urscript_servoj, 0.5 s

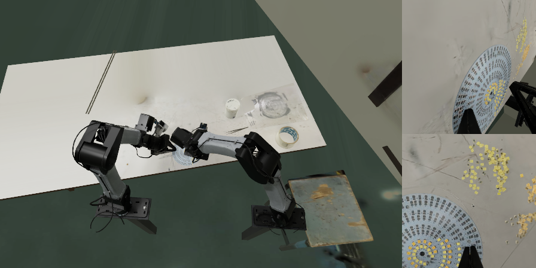R joints 60 122 84 -45 21 70, 262 23 22, 37 -7 -93, -20 -98 0, 3. L joints -12 100 37 -8 43 -25, 270 139 14, 11 -71 -70, 5 -70 72, 0. Camera -182 4 1000, 48 1 -88, 6 -100 2
servoj([1.0445, 2.1223, 1.4626, -0.7806, 0.3630, 1.2155]) # right
rq_move(248) # right
servoj([-0.2024, 1.7379, 0.6484, -0.1358, 0.7432, -0.4393]) # left
rq_move(255) # left

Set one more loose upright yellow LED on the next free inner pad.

servoj([1.0467, 2.1259, 1.4505, -0.7801, 0.3614, 1.2160]) # right
rq_move(254) # right
